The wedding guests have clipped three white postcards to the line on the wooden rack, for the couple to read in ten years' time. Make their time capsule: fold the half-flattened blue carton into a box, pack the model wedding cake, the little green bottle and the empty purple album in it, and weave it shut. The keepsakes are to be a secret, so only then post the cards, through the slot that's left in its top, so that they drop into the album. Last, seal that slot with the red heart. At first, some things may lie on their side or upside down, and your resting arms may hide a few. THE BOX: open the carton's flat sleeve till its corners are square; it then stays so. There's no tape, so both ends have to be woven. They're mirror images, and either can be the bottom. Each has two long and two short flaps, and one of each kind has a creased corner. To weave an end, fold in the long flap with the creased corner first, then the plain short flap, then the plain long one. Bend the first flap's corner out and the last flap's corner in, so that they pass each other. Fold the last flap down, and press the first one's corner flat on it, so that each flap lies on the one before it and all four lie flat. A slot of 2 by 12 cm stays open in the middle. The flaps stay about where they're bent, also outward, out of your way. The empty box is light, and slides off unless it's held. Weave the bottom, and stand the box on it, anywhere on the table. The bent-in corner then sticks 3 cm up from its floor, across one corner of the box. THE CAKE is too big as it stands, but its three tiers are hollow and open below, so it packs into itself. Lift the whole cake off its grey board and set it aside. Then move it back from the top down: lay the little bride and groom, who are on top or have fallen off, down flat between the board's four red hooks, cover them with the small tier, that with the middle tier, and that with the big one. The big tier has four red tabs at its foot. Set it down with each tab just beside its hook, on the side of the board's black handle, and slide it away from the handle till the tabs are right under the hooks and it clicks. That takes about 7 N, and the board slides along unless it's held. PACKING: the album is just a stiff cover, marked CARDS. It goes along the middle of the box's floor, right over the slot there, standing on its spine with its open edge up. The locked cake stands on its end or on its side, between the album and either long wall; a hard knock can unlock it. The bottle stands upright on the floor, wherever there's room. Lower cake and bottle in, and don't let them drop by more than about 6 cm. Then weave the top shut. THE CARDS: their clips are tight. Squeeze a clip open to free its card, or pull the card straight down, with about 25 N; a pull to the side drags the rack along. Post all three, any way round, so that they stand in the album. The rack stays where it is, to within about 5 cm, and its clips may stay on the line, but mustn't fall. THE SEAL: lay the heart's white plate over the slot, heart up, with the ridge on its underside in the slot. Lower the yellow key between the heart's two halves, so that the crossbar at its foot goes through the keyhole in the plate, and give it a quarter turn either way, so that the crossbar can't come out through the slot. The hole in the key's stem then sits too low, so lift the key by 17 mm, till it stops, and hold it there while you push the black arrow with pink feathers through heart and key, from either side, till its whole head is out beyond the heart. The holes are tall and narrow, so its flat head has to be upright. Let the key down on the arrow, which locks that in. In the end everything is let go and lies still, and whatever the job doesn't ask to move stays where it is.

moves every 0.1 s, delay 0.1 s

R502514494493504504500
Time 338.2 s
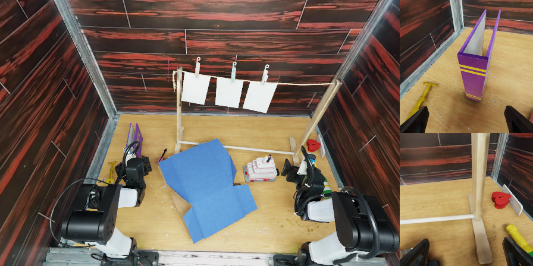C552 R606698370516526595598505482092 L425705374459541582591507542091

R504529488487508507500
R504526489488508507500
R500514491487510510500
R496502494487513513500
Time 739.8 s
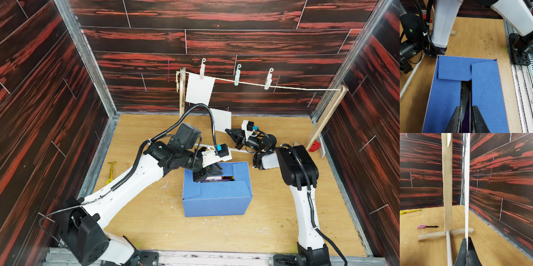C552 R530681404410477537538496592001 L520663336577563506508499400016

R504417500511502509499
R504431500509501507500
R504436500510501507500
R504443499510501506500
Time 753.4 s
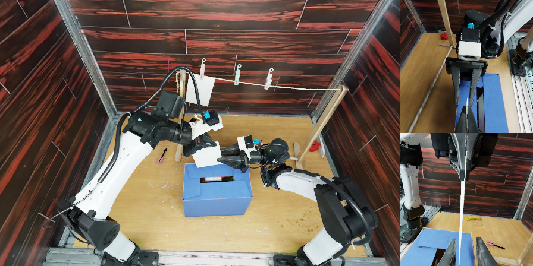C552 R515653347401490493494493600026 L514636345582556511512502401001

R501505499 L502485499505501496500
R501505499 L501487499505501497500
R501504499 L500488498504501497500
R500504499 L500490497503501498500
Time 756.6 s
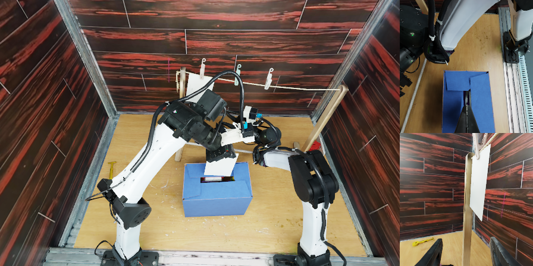C552 R520650391412466533535500594059 L528641337564577501503499400001

R487501519497505504500 L499513503497497504499
R487502515496500503500 L499510503498497503500
R488504510495496502500 L500507502498498502500
R487505508494493501500 L501503502
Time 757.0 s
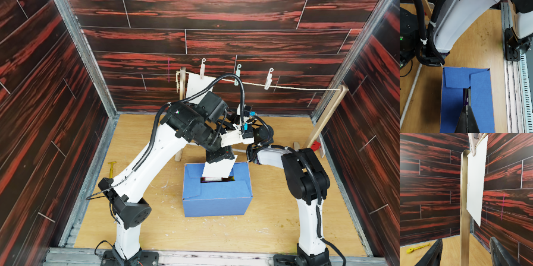C552 R516649395413462533536500593059 L528644338561579501506497400001

R487507504494491500500
R489506504495493500500
R491505505496496500500
R494504507497498500500 L500497500
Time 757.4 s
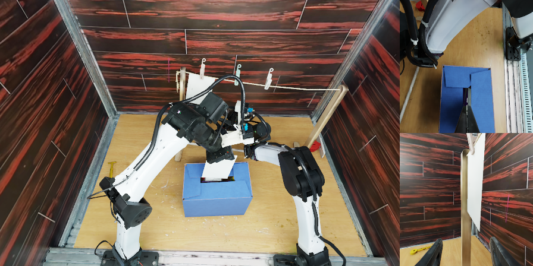C552 R514649397412462528530501595059 L528645338560580501506496400001

R495503509498499501500 L500497500
R495505507 L500497500
R496507505497499500500 L500498500
R497507503496499500500
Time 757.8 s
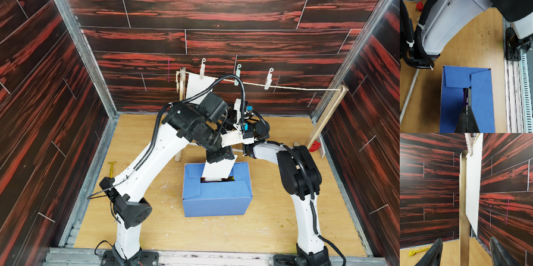C552 R513649398412461528530501595059 L528644338561579501506497400001

R497505502497499500500
R497505502497499500500
R497505502497499500500
R498505502497500500500
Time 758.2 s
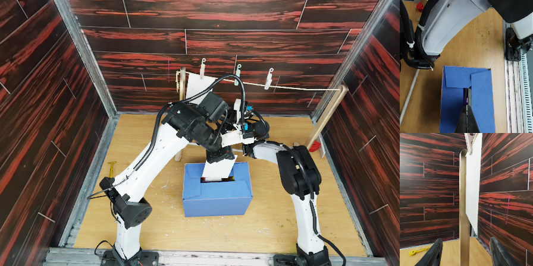C552 R513649399412461527529501596059 L528644338561579501506497400001

R498504501
R498502501
R499501501
R500501501
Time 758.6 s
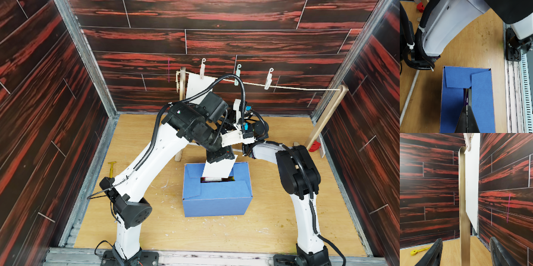C552 R512650399412462528529503596059 L528644338561579501506497400001

hold
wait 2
L500500496502501500499
L500499493505501499500
L500498492506501499499
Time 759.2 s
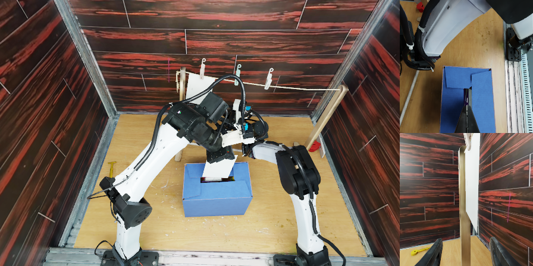C552 R512650399412462528529503596059 L528647338560580500506496400001

L499494492508501498499
L499491495510500496500
L499496498508500497499
L499499500506499498499
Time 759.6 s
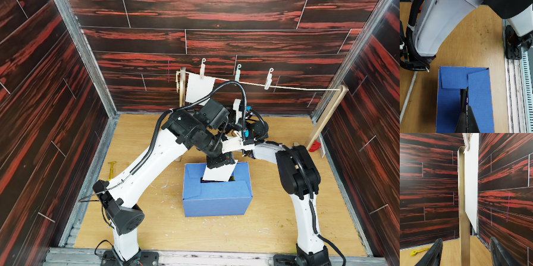C552 R512650399412462528529503596059 L528648335561579502504500400001

L501499503505499498499
L500501502504499499499
L499501501504500499500
L498499500504500499500
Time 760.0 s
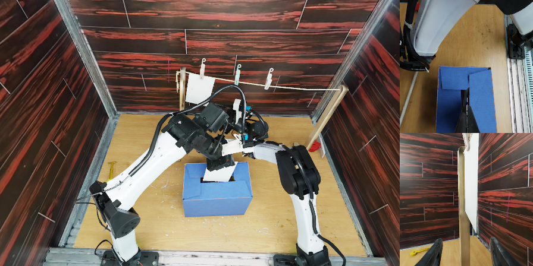C552 R512650399412462528529503596059 L529650336561579503504501400001

L498499500504500499499
L498499500504499499499
L498499500504499499499
L498500500504500499499
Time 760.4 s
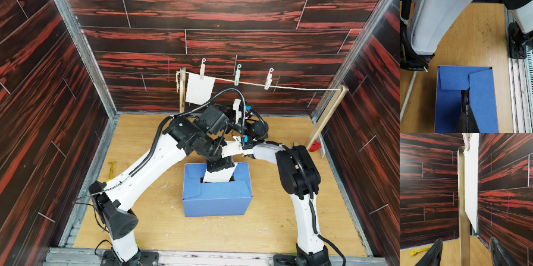C552 R512650399412462528529503596059 L529653336561579503504501400001

L499500500504500499500
L499499500503500499500
L497499501504499499499
L496499503504499499500
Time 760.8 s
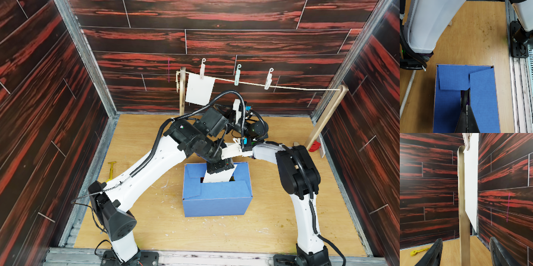C552 R512650399412462528529503596059 L529655336561579504504501400001

L494499504504499499499
L495497505504499499499
L496499503504500499499
L496500503504500499499
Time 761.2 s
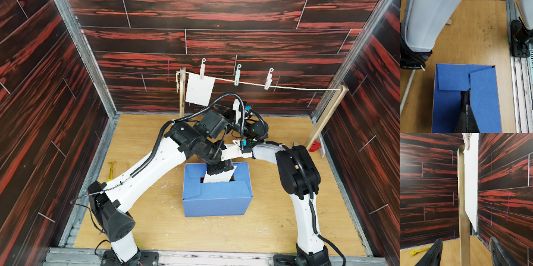C552 R512650399412462528529503596059 L529657336561579504504502400001

L495500502504500499499
L496500503504499499499
L496500503504499499499
L496499503504499499500
